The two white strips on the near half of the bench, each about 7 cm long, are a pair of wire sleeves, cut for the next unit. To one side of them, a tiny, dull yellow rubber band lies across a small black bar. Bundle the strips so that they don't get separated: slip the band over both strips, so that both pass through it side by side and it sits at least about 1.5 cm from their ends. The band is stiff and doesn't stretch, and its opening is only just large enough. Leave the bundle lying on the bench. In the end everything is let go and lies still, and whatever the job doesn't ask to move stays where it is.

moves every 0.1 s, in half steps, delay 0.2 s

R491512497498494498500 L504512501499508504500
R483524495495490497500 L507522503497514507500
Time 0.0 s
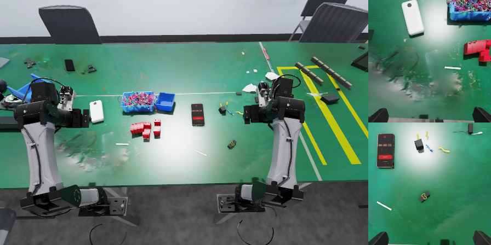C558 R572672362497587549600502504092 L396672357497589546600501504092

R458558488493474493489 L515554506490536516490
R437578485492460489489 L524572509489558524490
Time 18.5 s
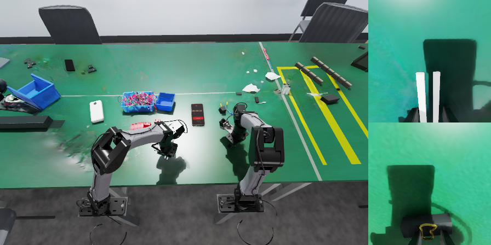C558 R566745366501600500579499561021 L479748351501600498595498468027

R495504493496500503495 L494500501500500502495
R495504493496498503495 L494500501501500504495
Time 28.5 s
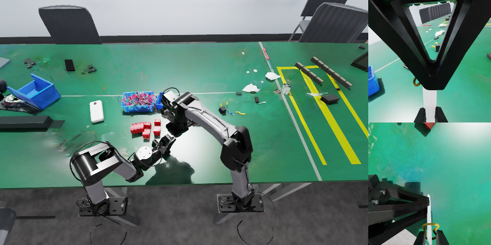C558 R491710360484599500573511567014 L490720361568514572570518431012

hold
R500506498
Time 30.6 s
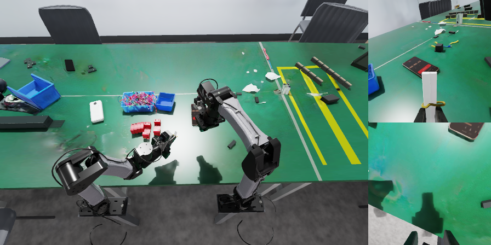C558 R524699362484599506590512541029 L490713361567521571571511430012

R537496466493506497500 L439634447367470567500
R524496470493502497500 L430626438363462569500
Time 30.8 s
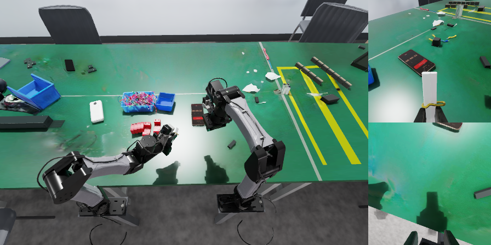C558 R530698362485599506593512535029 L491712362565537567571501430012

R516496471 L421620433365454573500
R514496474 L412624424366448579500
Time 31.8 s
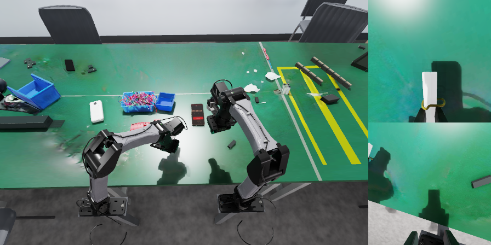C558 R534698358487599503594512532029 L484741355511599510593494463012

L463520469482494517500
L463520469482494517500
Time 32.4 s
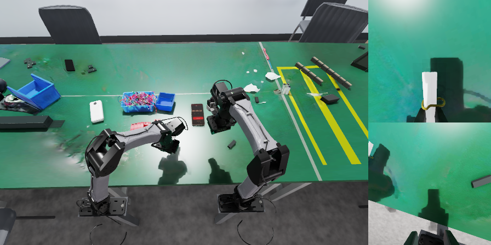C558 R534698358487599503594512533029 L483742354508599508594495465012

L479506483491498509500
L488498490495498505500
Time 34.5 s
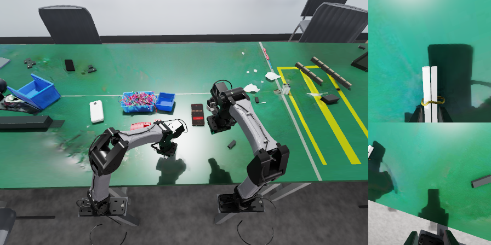C558 R534698358487599503594512533029 L479746351500600500595500468025

L502480502505502495500
L500456500509502491500
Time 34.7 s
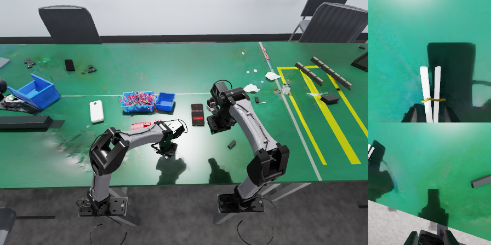C558 R534698358487599503594512533029 L479746351500600499595500468032

L493422493516502483500
L486390486523500476500
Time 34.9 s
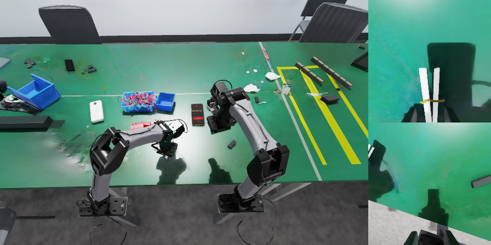C558 R534698358487599503594512533029 L479746351500600500595500468032

L483396482521500477500
L486422486516502483500
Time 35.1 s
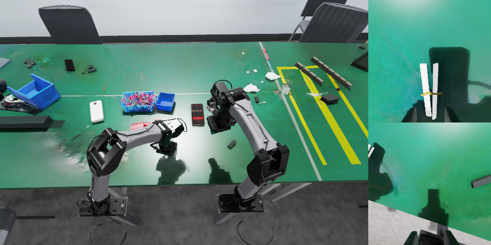C558 R534698358487599503594512533029 L479742351503600503595498467032

L488466490507502493500
L488494488
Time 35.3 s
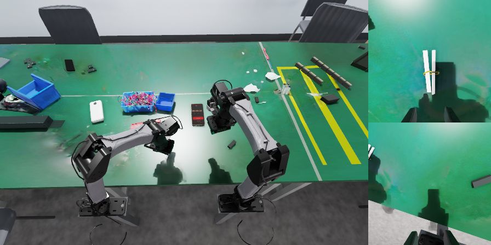C558 R534698358487599503594512533029 L478732350511599509594493467032

L486500488
L488498490
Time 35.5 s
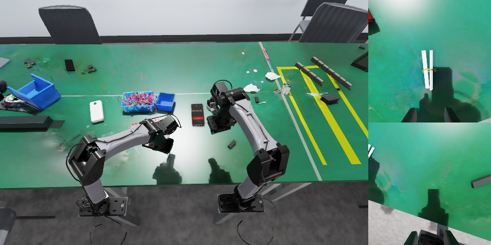C558 R534698358487599503594512533029 L478729350513599511594491467032

L488498490
L490498489
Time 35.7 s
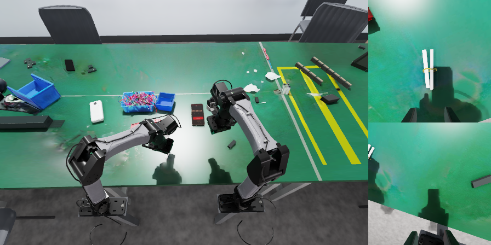C558 R534698358487599503594512533029 L478729350513599511594492467032

L493494493
L497490496
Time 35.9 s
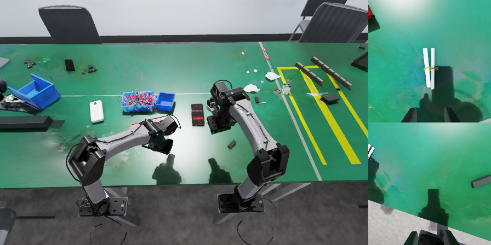C558 R534698358487599503594512533029 L477730350512599510594492467032

L500492500
hold
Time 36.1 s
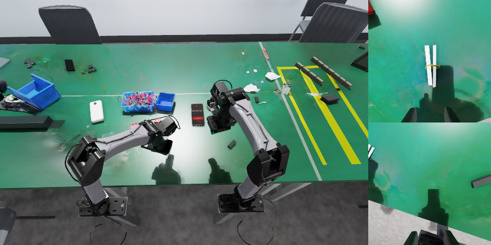C558 R534698358487599503594512533029 L477730349512599510594492467032

hold
hold
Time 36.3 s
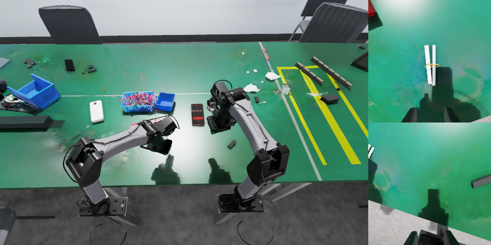C558 R534698358487599503594512533029 L477729349513599511594491467032

hold
hold
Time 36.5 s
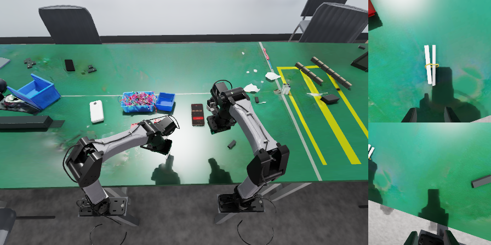C558 R534698358487599503594512533029 L477729349513599511594492467032

hold
hold
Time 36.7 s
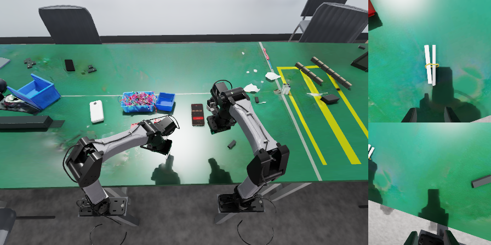C558 R534698358487599503594512533029 L477729349513599511594492467032

hold
hold
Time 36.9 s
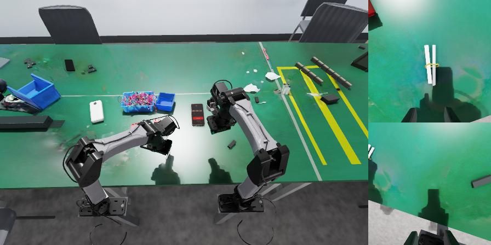C558 R534698358487599503594512533029 L477729349513599511594492467032

hold
hold
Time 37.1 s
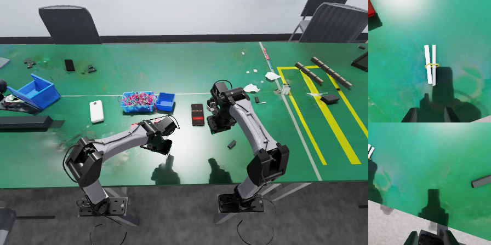C558 R534698358487599503594512533029 L477729349513599511594492466032

hold
hold
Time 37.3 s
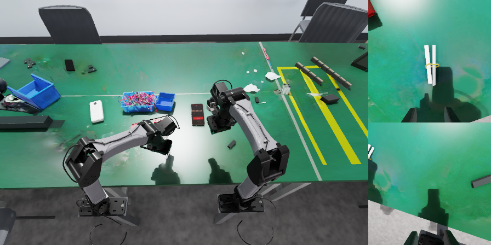C558 R534698358487599503594512533029 L477729349513599511594492466032

hold
hold
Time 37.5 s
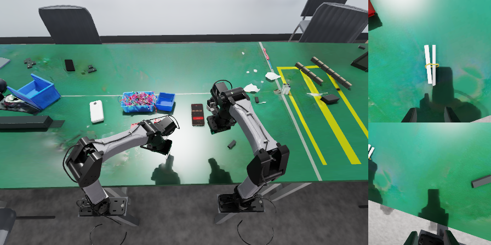C558 R534698358487599503594512533029 L477729349513599511594492466032

done
